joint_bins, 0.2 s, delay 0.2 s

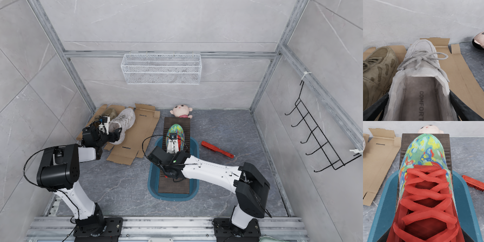R joints 62 95 72 -39 44 51, 285 -24 179, 77 -4 -64, -4 -100 1, 62. L joints 10 104 44 38 23 8, 476 331 116, 91 -22 -35, -22 -97 4, 77. Camera -129 -52 899, 65 -1 -76, 0 -100 1

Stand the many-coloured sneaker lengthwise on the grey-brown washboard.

128 128 124 132 128 126 59 128 131 127 131 128 128 99
